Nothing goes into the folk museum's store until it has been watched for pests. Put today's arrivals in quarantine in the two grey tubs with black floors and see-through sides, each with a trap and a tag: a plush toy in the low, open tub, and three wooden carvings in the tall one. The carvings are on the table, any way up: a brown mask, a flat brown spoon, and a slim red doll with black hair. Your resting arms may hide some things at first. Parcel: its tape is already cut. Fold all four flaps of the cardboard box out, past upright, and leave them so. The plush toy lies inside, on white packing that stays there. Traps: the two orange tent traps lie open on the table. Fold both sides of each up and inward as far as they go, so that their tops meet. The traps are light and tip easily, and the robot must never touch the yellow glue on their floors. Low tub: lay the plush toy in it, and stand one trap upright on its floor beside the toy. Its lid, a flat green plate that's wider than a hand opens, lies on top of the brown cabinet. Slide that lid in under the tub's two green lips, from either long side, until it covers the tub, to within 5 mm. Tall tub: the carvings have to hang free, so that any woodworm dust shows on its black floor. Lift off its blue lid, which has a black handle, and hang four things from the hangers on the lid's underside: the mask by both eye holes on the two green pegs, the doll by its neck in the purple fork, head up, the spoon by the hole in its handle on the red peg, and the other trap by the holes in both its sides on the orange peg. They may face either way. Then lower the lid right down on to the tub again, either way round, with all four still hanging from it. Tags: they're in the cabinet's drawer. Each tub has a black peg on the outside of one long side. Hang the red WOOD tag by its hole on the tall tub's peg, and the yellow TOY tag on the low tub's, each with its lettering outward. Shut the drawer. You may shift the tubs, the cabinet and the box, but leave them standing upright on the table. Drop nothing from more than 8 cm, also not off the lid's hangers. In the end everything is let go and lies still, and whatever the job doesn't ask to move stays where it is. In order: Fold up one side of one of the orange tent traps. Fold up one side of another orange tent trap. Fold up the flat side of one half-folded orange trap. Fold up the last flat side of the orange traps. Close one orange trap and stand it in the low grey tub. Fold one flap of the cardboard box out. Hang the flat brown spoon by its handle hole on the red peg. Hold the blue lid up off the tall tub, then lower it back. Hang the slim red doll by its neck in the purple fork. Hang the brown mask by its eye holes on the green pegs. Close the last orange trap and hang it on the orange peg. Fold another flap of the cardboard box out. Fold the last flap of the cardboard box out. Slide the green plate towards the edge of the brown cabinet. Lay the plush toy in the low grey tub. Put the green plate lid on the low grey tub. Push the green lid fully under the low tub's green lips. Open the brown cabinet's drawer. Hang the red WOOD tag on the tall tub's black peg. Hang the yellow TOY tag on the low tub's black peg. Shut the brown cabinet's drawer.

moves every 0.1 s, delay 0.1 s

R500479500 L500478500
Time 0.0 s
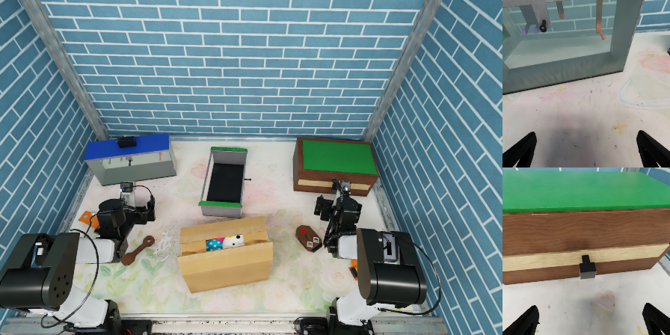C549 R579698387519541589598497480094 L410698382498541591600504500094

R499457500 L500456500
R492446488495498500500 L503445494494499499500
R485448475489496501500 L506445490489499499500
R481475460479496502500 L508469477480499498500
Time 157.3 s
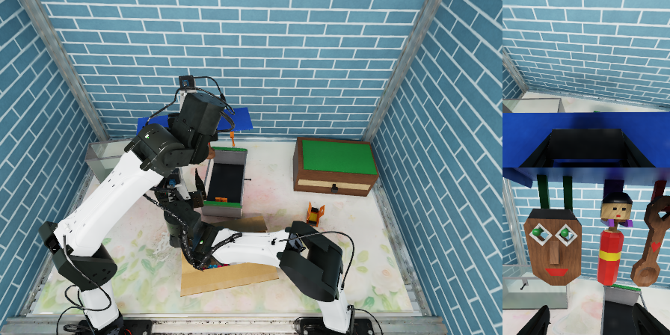C549 R459644370484497599599497516074 L468610387482535592598500519056

R552505504497509497500
R543502502498507498500
R543501504498507499520
R544503504497506499520
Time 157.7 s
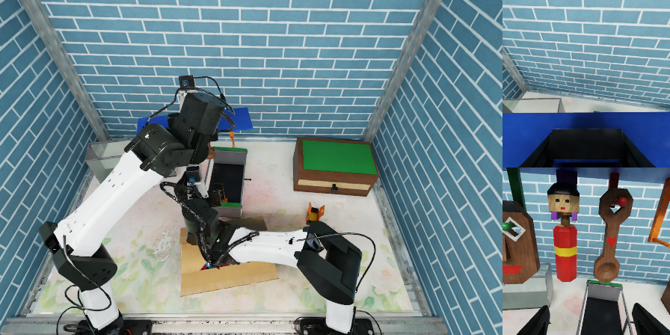C549 R470645372489498599599496511079 L468610387482535592598500519056

R549507506497506498510
R539505504497504498500
R538505504497503499500
R537507504497502500500
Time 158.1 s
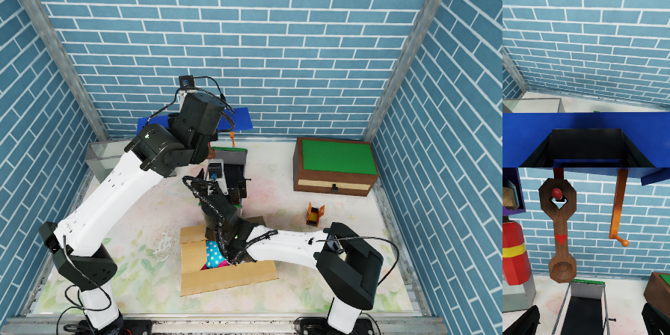C549 R484646375496500600600497504093 L468610387482535592598500519056

R543511504496502499500
R535508503497502499500
R535508501497502500500
R537509500497502501500
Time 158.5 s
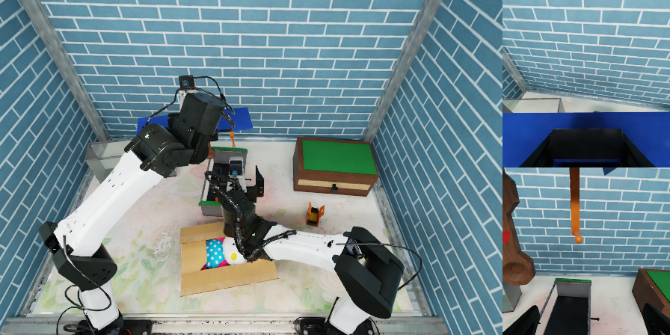C549 R496647378499502600600498501093 L468610388482535592598500519056

R544513500497502500500
R536509500497503500500
R535510497498503501500
R535512495497504501500
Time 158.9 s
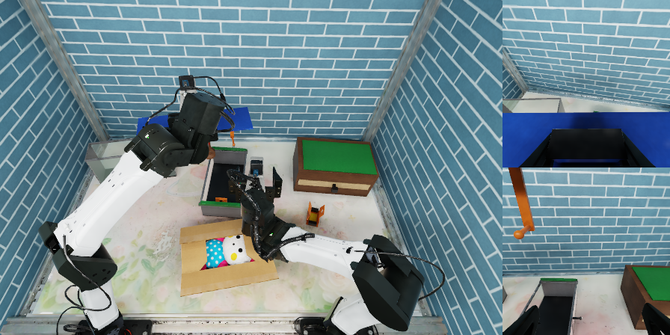C549 R508648379503503600600501497093 L468610388482534592598500519056

R543516493497505500500
R536511495498505500500
R535512492498505501500
R535517491497506500500
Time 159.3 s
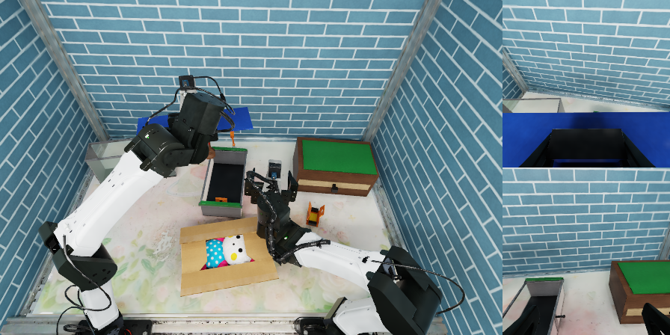C549 R519651378508504600600502492093 L468610388482534592598500519056

R542521489496507500500
R535518491497507500500
R532522490496506499500
R531527489495506499500
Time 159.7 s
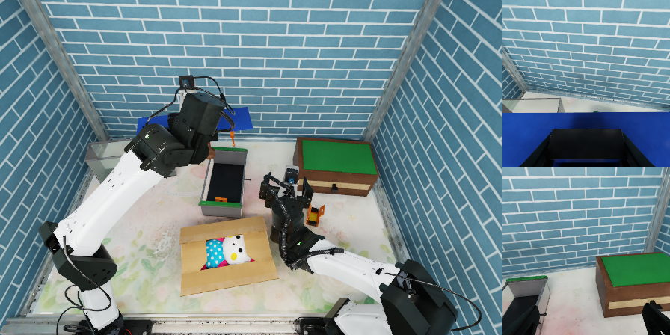C549 R531654376514506599599504486093 L468610388482534592598500519056

R536534488494507498500
R530527490495506499500
R526530490494504499500
R524534490493503499500
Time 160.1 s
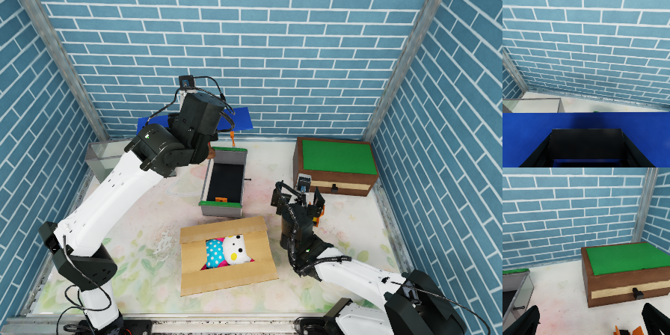C549 R540661374520509598598504479093 L468610388482534592598500519056

R528542488492503499500
R522535490493503499500
R518536489492501499500
R517536489492501501500
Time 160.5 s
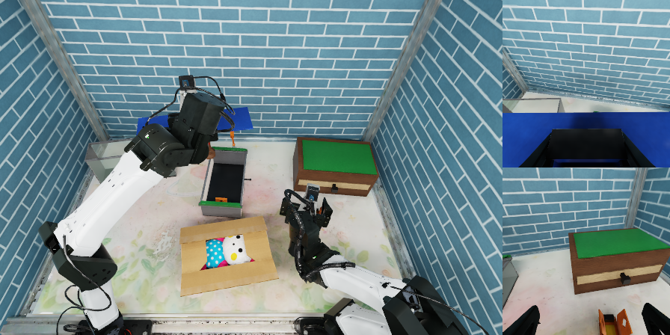C549 R547671371523516596597502476093 L468610388482534592598500519056

R520542487490501500500
R517537488491501500500
R513532488492500501500
R511529488493499501500
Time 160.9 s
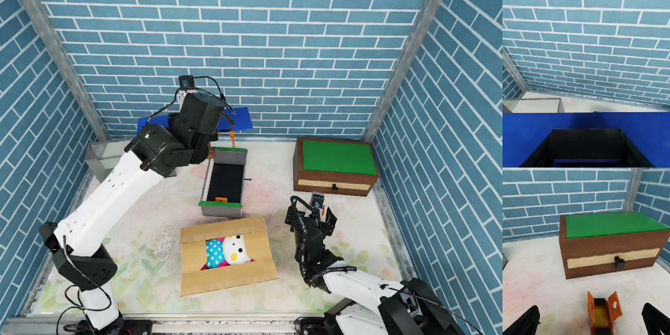C549 R553682369523524594597501476093 L468610388482534592598500519056

R511528488493500501500
R510525489493500500500
R508520491494500500500
R508519491495500500500
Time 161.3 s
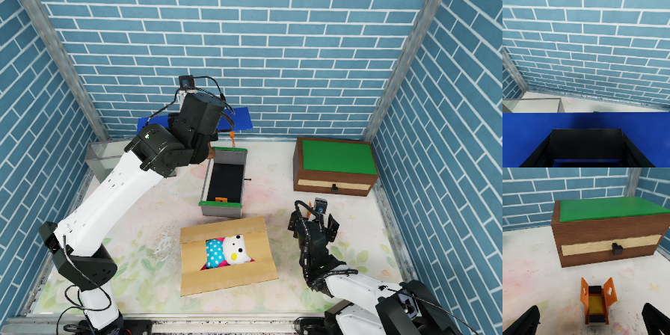C549 R555688367522529593597502477093 L468610388482535592598500519056

R507518491495501499500
R507517491495501499500
R507515492496501499500
R508517491495501499500
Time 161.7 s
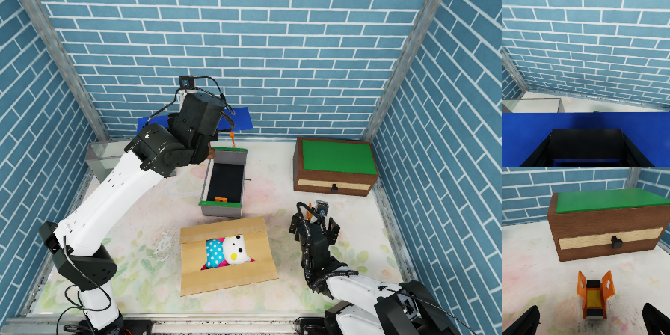C549 R556691366521532593597503477093 L468610388482535592598500519056

R507517491496501499500
R506513493497501499500
R505510494497501498500
R504506495
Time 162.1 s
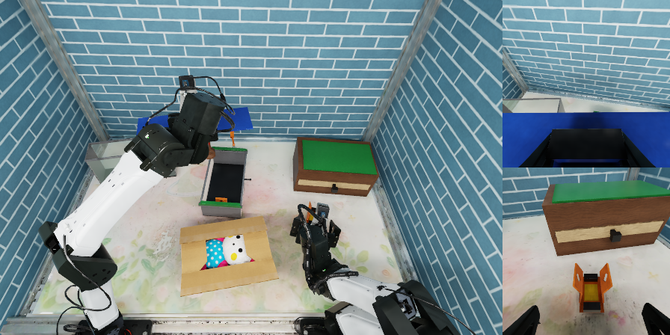C549 R557694365521534592597502477093 L468610388482535592598500519056

R504505495
R504505495
R504505495
R504504496
R503502498
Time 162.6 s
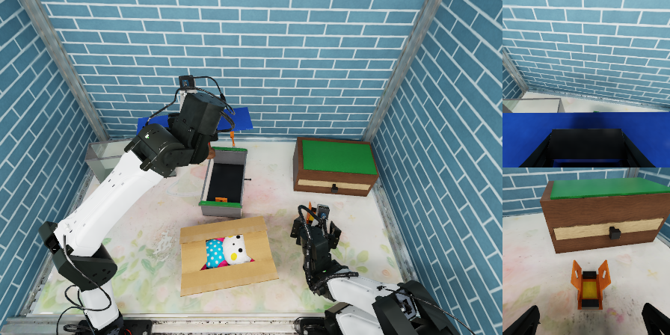C549 R557694364521535591597501477093 L468610388482535592598500519056

R503501499
R502501499
R502501499
hold
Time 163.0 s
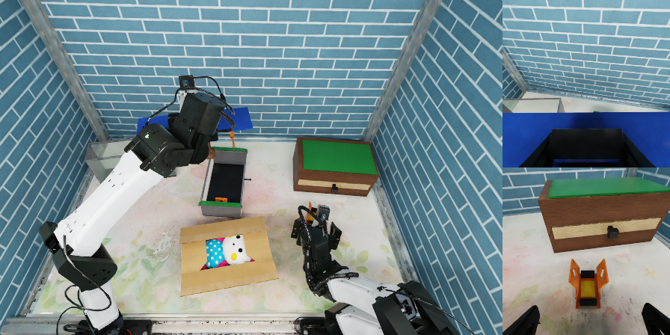C549 R558695364522535591597501476093 L468610388482535592598500519056

hold
hold
hold
R501507509
R503513515
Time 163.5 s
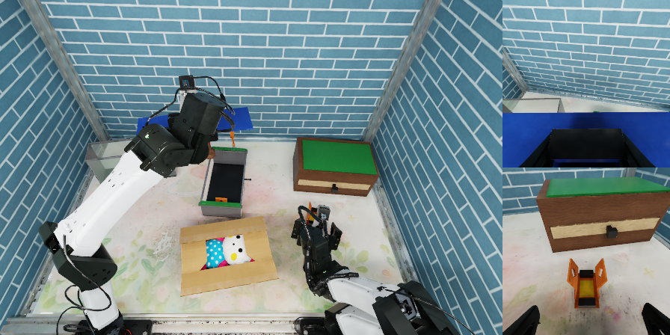C549 R558695364523535591597500476093 L468610388482535592598500519056

R502511518
R497505520504497502500
R493493522508496504500
R493493522508496504500
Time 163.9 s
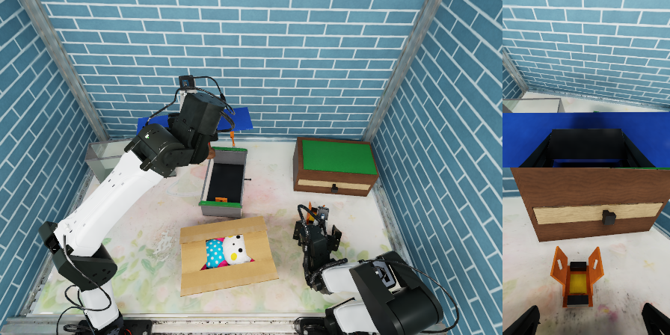C549 R561703366527540588596496473093 L468610388482535592598500519056

R492490519507495503500
R492488519508495503500
R492488519508496503500
R493492519506496502500
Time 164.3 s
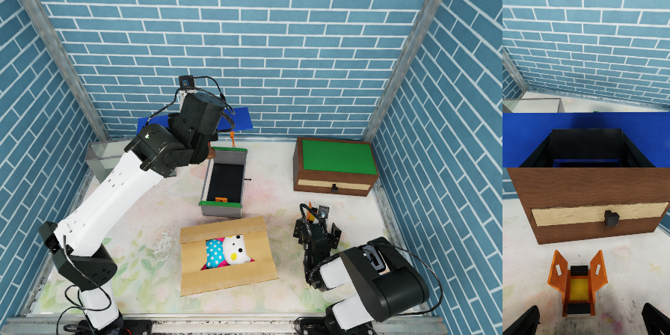C549 R562705369526539589596497473093 L468610388482535592598500519056

R493493518506496502500
R494492519506496502500
R493492516505497502500
R493490514505497502500
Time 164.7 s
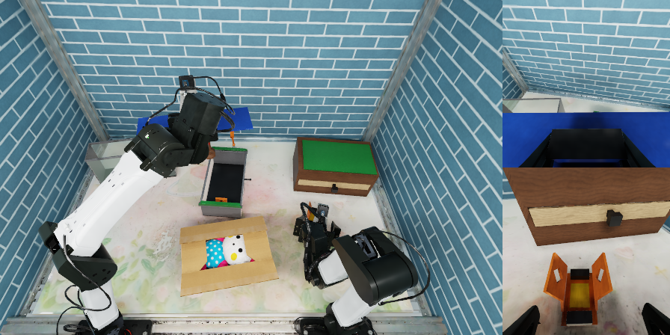C549 R562706371526538589596497473093 L468610388482535592598500519056

R492489512505497502500
R493491510505497502500
R493491509504497502500
R493492509504497502500
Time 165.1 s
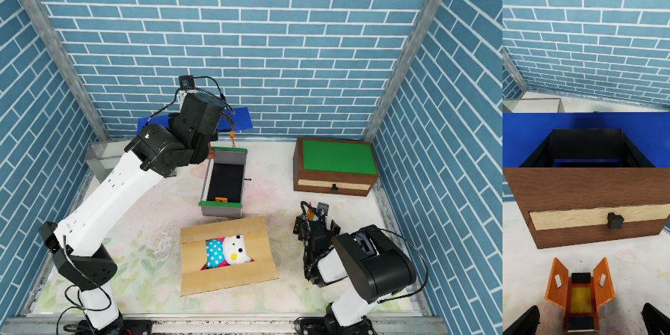C549 R562705372525537589596499474093 L468610388482535592598500519056

R494493508503497501500
R496495505503498501500
R498498502
hold
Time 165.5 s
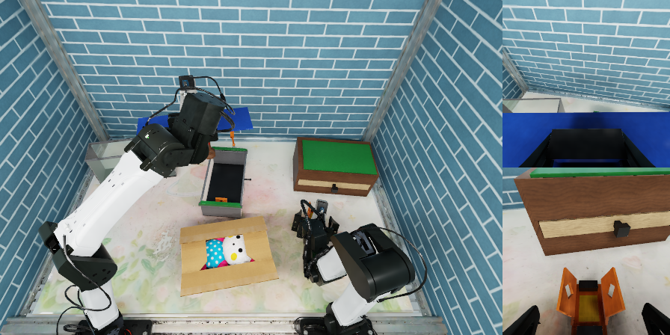C549 R560704374522535591597501476093 L468610388482535592598500519056

hold
hold
hold
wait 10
R501501499499500500460
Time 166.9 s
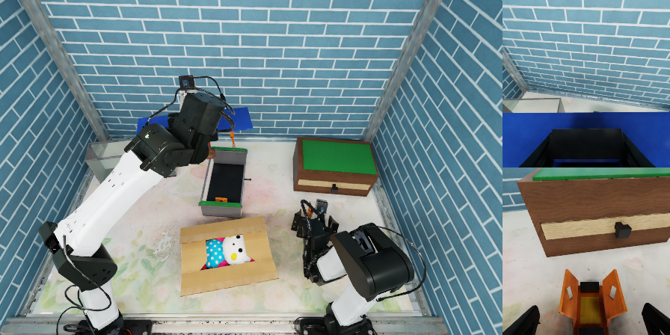C549 R560703375522534591597501476093 L468610388482535592598500519056

R501501499499500500460
R500501499499500500460
R499501499499500500460
R499501499499500500460
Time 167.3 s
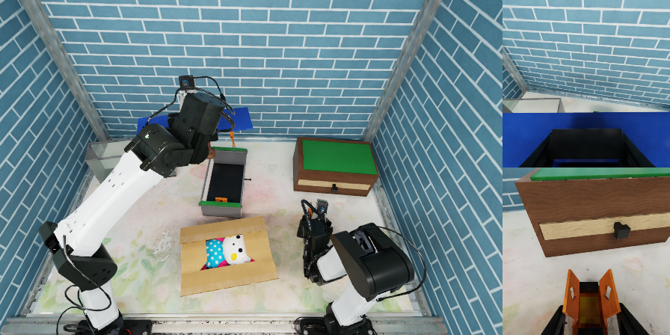C549 R560703375522534591597501476025 L468610388482535592598500519056

R500501499499500500475
R500499500500500500492
hold
hold
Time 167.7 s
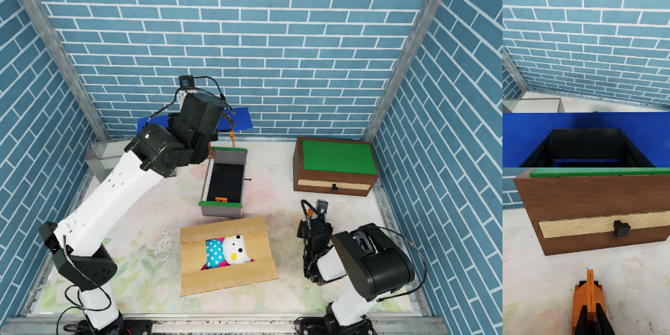C549 R560704374522535591597501476005 L468610388482535592598500519056

hold
hold
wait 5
R500485501 L499496502500507501490
R499471501 L498493503499513501490
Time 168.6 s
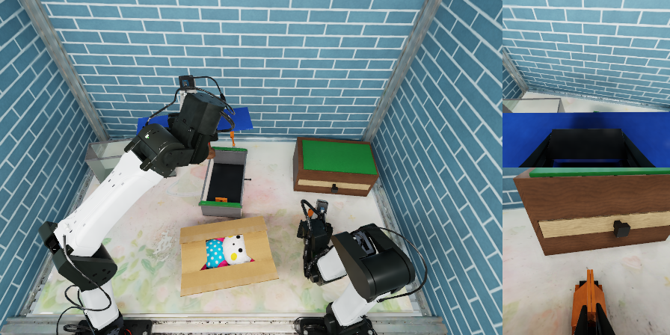C549 R560703374522535591597500476005 L468610388482535592598500519056

R489463506502494501496 L499491502500519501490
R478466510501489502496 L501486501501521499490
R477486508497488501496 L506485498502520498490
R469493508496484500496 L512487499503521498490
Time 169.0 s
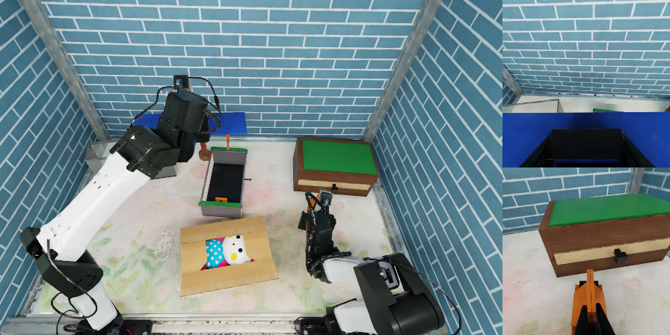C549 R558689376517529594598505480005 L465610388494537593600502506056

R462489510499481501496 L514493500503522499490
R463484511501482502496 L514496500502520499490
R461475512505481504496 L514495499503521499490
R460470511506480505496 L515492497504522497490
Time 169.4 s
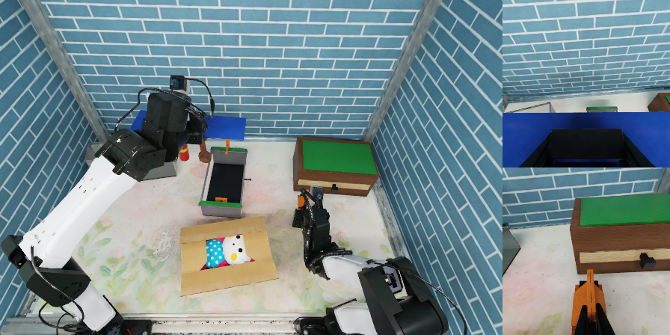C549 R549687379502531595600507495005 L466612389507539592600502491056

R463472509506481504496 L514492496504520497490
R461467508507480504496 L513487497505516497490
R459465506508479504496 L513484498506512496490
R462467505507481504496 L512484498506509496490
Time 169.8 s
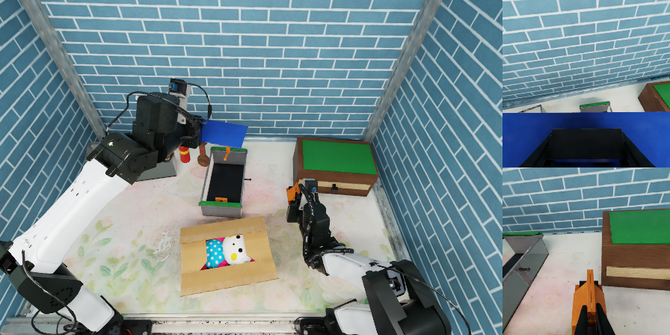C549 R539680381485526595599511512005 L467614388518539590598502479056

R460465503508479504496 L509485498505506497490
R459464501508478503496 L507484498505505497490
R463467500508480503496 L506484498505505497490
R460465498508478503496 L505484498505504497490
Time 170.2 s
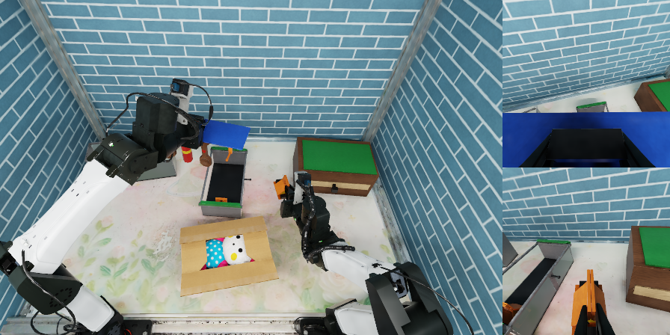C549 R530672381468520593595513530005 L468613388522538590597502476056

R458465496508476503496 L503487498504503497490
R464469496507480502496 L502491499502501498490
R462469492507478502496 L501496500
R459471488507476501496
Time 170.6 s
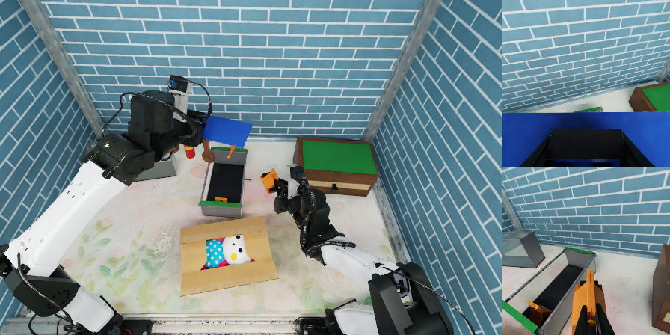C549 R522665381454515587588514545005 L469610387525535590596500474056

R466475489506480501496
R465472486507479501496
R464471482508477502496
R469474484507480502496 L501502501
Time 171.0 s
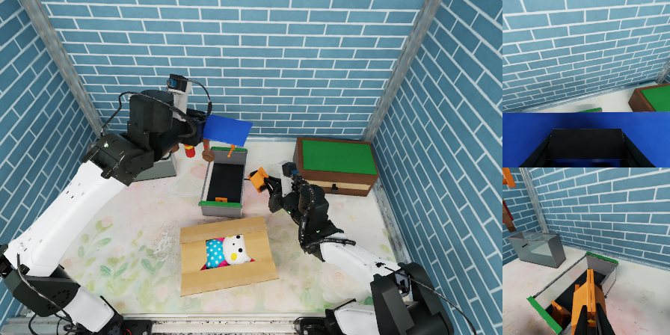C549 R513660378439511578579513560005 L469609387525534591596500474056

R469469481508479502496 L501504502
R467466477509477502496 L500506502
R472469480508480502496 L500507502
R470466477509478502496 L501508502
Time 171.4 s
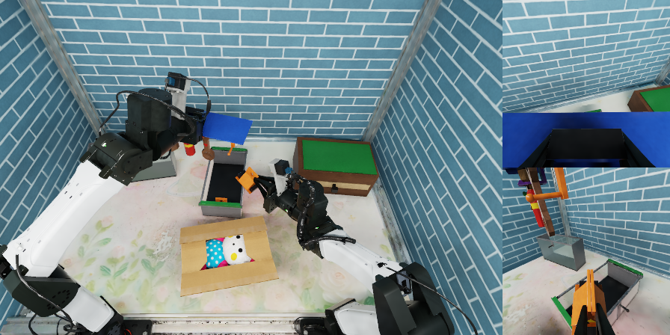C549 R504653372424506564565511576005 L469608387525533591596500474056

R470466476509478502496 L501508502
R474470479507481502496 L501507502
R475472481507481502496 L501504501
R477477484506482501496 L500502500
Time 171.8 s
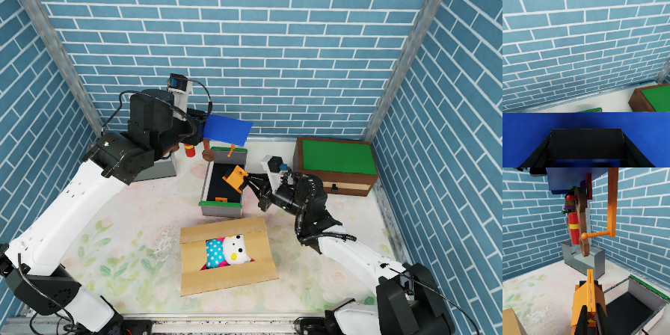C549 R498645367414501551551507586005 L469610387525535590596500474056

R477479486505482500496
R479484489504484500496
R483489495503486500496
R487493500502489499496
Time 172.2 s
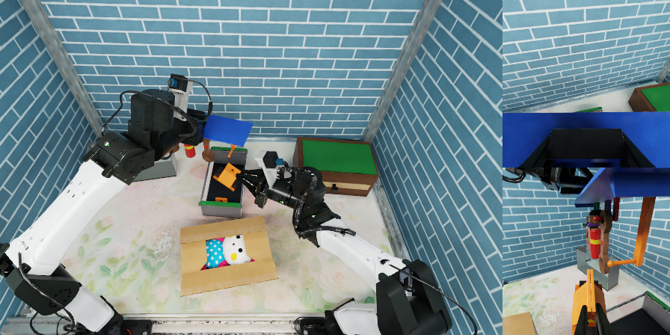C549 R493639364408498539539504592005 L469610387525535590596500474056

R489494503502490499496
R492492505502492500496
R493493505502492500496
R494494507502493500496
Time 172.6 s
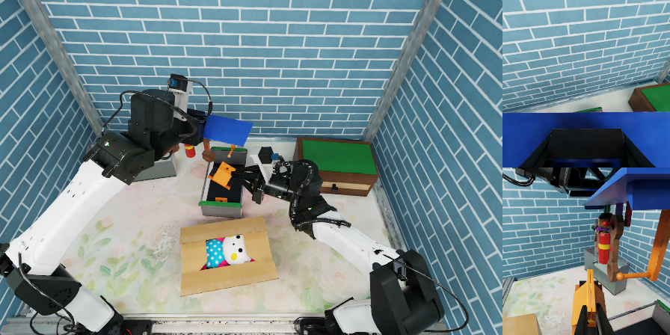C549 R490638365405498533532503595005 L469610387525535590596500474056

R494493506502493500496
R495494504502495500496
R497495502502496500496
R498497501501497500496
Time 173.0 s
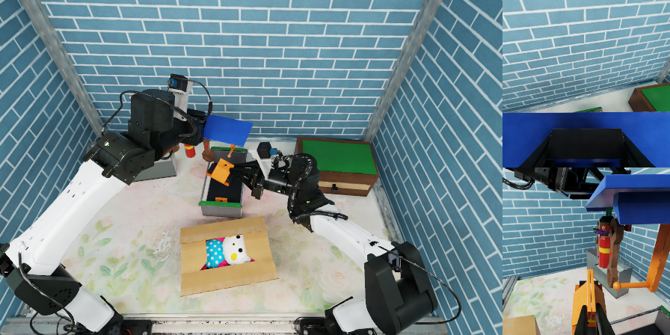C549 R489637367404498528528503596005 L469610387525535590596500474056

R498498501
R498498502
R498498502
R498498502
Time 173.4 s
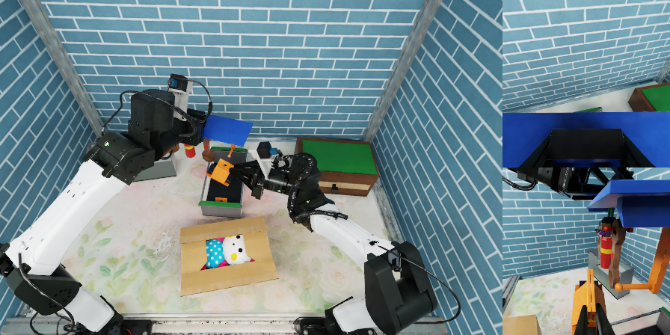C549 R489636367404497527527503596005 L469610387525535590596500474056

hold
hold
hold
hold
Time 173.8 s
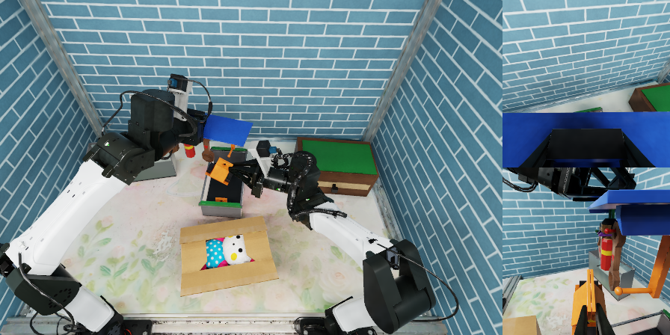C549 R489636367403497526526502597005 L469610387524535590597500474056

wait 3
R502499504
R503498507
R504498509
R504499508500499499496
R503500505
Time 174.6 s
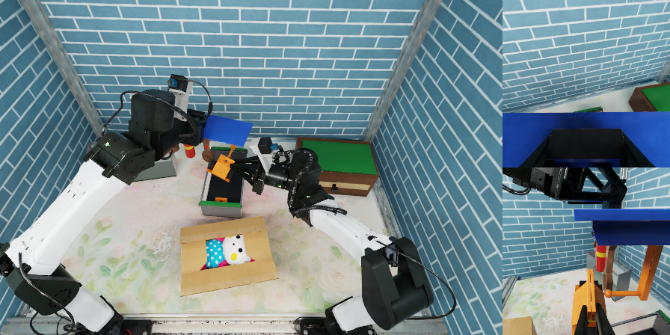C549 R490635370404497527527501596005 L469610388524535590597500474056

R502501503
R501502502
R500503502
R500503503
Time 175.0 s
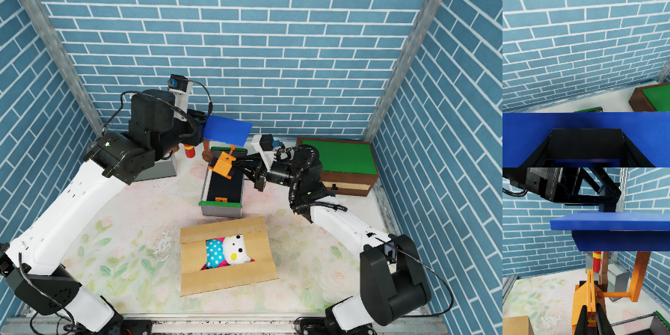C549 R491634371403497526526501597005 L469610388524535590597500474056

R501502503
R501502504
R501502503
R500502501
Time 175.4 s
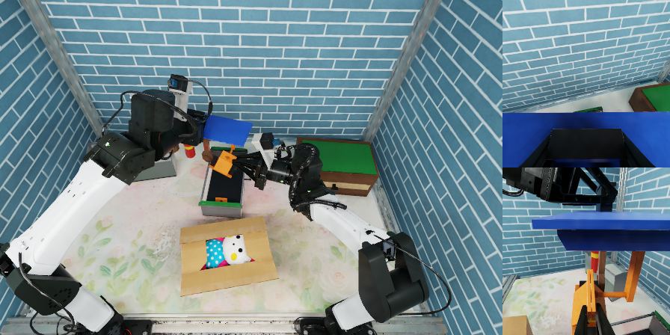C549 R491635372403497526526501597005 L469610388524535590597500474056

hold
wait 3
R501501502
R501501504
R502501507
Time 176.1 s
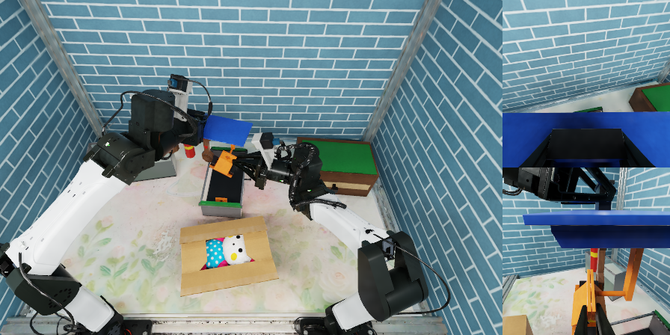C549 R491635373403498526526501597005 L469610388524535590597500474056

R502502508
R502501508
R502500507
R502501506
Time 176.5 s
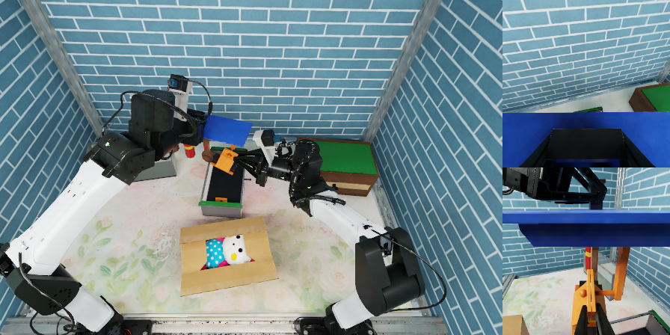C549 R492635375403498526526501597005 L469610388524535590597500474056

R502503505
R501503503
hold
hold
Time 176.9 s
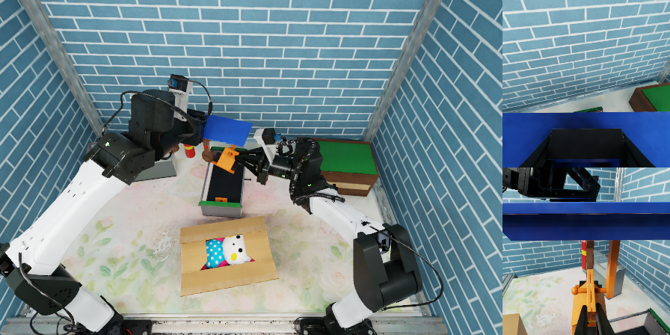C549 R492636377403498526526502597005 L469610388524535590597500474056

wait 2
R500499500501500500514
R500499500501500500514
R500499500501500500511
hold
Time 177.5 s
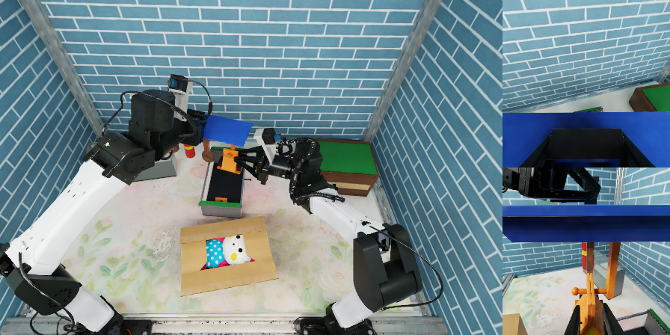C549 R492636377403498526526502597017 L469610388524535590597500474056

hold
hold
hold
hold
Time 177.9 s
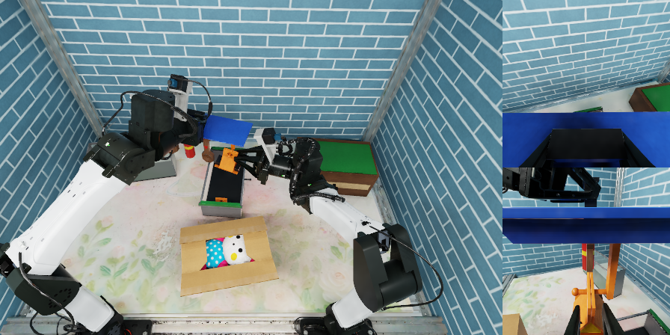C549 R492635377403498526526501597017 L469610388524535590597500474056

hold
hold
hold
hold
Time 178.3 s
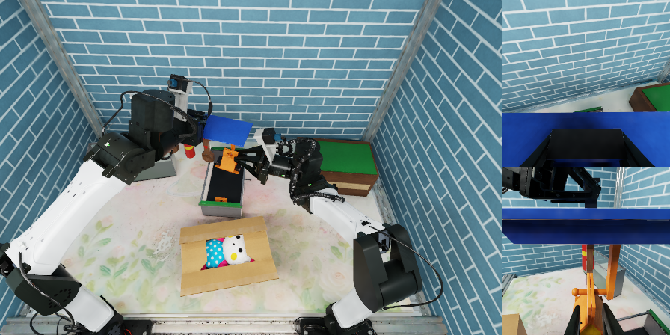C549 R492635377403498526526501597017 L469610388524535590597500474056

hold
hold
hold
hold
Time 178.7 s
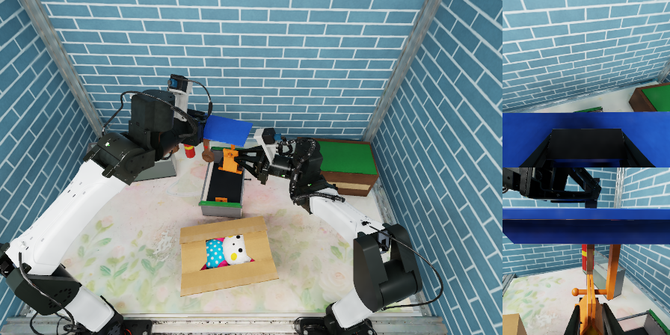C549 R492635377403498526526501597017 L469610388524535590597500474056

hold
hold
hold
hold
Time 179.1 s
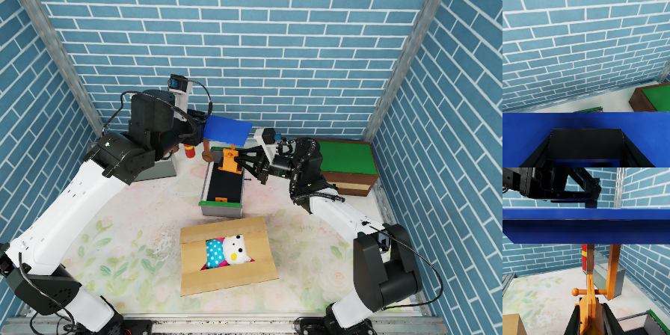C549 R492635377403498526526501597017 L469610388524535590597500474056

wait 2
R507500498
R515500495
R527502489499501500482
R535504480497502500482
